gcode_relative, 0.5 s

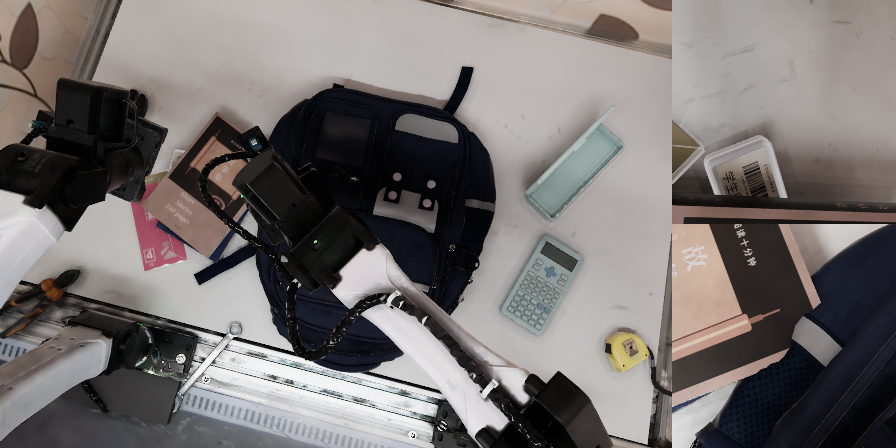R 289 118 119, 41 41 -82, 72 -70 1, 59. L 295 335 125, 41 19 -89, 90 -23 37, 69. Camera 154 1 749, 16 4 -99, 24 -97 0

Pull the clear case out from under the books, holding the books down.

T1 G91 G1 X-7.9 Y48.6 Z-27.9 A0.7 B-1.2 C10.0 S60.0
T2 G91 G1 X-8.1 Y1.9 Z3.8 A-6.4 B2.9 C6.2 S67.7
